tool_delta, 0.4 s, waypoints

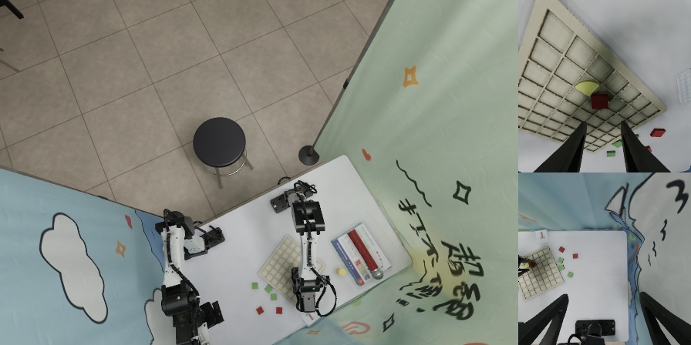R -171 1050 -250, 22 87 -45, -89 -1 -45, 94. L 166 1311 -130, -4 100 -4, 5 -4 -100, 46. Camera 1358, 0 97 25, 100 0 0

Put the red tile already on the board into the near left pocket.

R500500500 L506499501501504501499
